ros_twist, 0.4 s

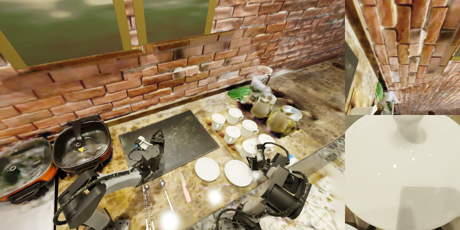R 307 -487 69, 78 1 -62, 2 -100 0, 49. L 373 59 253, 99 -16 -2, 2 -1 100, 40. Camera -109 25 900, 69 -4 -72, -4 -100 1

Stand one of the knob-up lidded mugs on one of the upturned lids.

right_twist: {linear: {x: -0.001, y: 0.000, z: -0.001}, angular: {x: 0.00, y: 0.00, z: -0.01}}
right_gripper: {position: 0.048}
left_twist: {linear: {x: 0.000, y: 0.000, z: 0.000}, angular: {x: 0.00, y: 0.00, z: 0.00}}
left_gripper: {position: 0.041}
